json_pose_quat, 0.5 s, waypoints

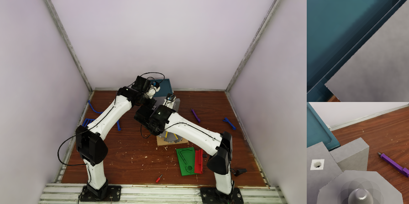R 333 -44 283, 81 -40 -43, -45 -89 0, 34. L 419 56 234, 47 -38 -79, -63 -77 0, 0. Camera -110 35 874, 64 1 -77, 2 -100 0
{"right": {"position": [0.333, -0.044, 0.283], "rotation": [0.122, 0.823, -0.196, 0.520], "gripper": 0.034}, "left": {"position": [0.419, 0.056, 0.234], "rotation": [0.107, 0.892, -0.320, 0.303], "gripper": 0.000}}

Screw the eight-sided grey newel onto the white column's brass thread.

{"right": {"position": [0.338, -0.037, 0.286], "rotation": [0.105, 0.824, -0.186, 0.525], "gripper": 0.054}, "left": {"rotation": [0.105, 0.892, -0.319, 0.303]}}
